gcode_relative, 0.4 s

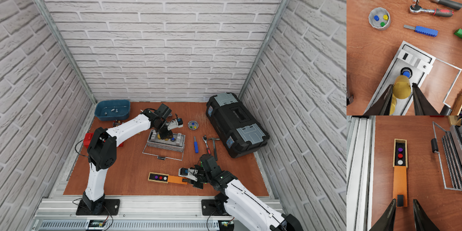R 130 -131 66, 20 68 -70, 98 -14 13, 31. L 365 -44 113, 16 -41 -90, -96 -28 -4, 30. Camera -123 -59 886, 64 0 -77, 0 -100 1

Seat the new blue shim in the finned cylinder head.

T1 G91 G1 X-0.5 Y-0.1 Z-1.0 A0.0 B0.3 C0.3 S31.5
T2 G91 G1 X-0.1 Y-0.3 Z-0.6 A-0.2 B-0.2 C0.2 S18.6
